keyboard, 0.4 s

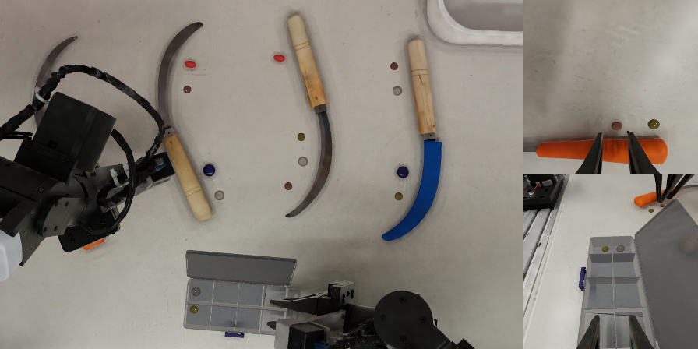R 45 643 -136, -88 47 9, 9 -3 100, 25. L -192 649 9, -2 100 1, 40 2 -92, 23. Camera 676, 3 100 7, 100 -4 0

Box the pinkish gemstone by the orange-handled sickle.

R> x1 L> f3
